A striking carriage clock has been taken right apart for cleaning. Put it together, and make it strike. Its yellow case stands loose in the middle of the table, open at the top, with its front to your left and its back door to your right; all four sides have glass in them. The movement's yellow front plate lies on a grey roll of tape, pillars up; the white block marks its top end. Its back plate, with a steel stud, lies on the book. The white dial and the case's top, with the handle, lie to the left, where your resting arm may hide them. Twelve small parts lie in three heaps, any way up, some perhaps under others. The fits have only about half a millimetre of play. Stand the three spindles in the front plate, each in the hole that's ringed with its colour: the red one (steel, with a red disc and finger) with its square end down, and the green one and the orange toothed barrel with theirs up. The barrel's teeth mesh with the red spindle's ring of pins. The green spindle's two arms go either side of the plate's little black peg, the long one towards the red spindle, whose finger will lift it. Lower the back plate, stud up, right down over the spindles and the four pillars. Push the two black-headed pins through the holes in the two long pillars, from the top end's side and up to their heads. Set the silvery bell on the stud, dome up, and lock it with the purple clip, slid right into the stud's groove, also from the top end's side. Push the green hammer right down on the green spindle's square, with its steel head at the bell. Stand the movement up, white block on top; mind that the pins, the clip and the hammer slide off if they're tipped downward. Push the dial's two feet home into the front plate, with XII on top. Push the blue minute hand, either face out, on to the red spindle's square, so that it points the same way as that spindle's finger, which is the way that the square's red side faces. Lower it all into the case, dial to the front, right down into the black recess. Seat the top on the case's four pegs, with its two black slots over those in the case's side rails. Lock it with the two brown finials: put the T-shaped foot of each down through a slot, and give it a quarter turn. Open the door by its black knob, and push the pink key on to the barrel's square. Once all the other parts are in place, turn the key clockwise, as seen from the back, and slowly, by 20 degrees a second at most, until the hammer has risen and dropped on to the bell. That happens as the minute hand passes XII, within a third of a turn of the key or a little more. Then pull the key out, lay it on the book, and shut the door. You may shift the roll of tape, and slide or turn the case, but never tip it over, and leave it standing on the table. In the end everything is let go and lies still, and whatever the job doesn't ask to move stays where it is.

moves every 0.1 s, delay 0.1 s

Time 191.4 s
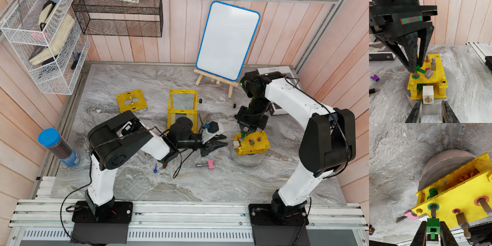C557 R563682356493599488589501454013 L545679346598516510510501401023

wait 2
R502500501
R504500502500501500490
R504500502
R504500502
R502500501
R502500501
R502500501
R502500501
hold
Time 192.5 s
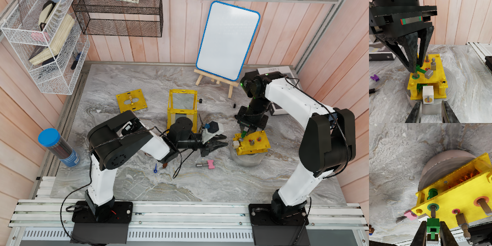C557 R564682356493599488589501454013 L545679346598516510510501401023

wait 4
R500501500
R500502500
R500504500
R500505500
R500507499
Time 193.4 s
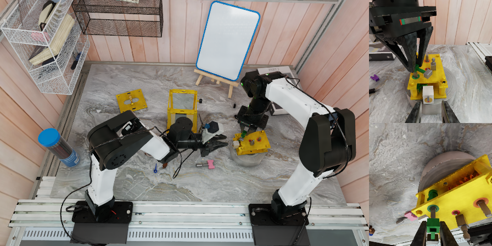C557 R564682356493599489589502454013 L545679346598516510510501401023

R500506499
R500505499
R500503499
R500502499
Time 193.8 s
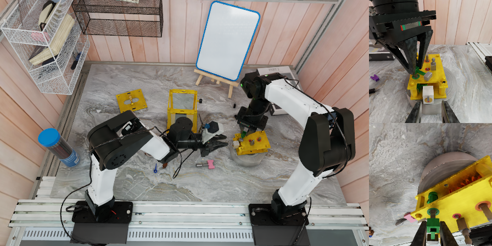C557 R564683356493599489589501454013 L545679346598516510510501401023

R500502499
R500502499
hold
hold
hold
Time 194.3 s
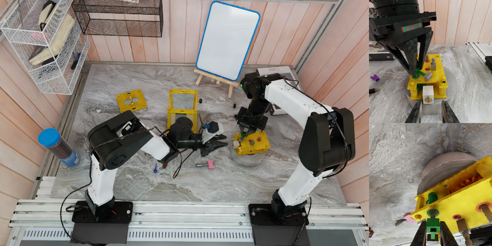C557 R564684356493599489589501454013 L545679346598516510510501401023

hold
R500501499
R500503499
R500504500
R500504500
R500502500
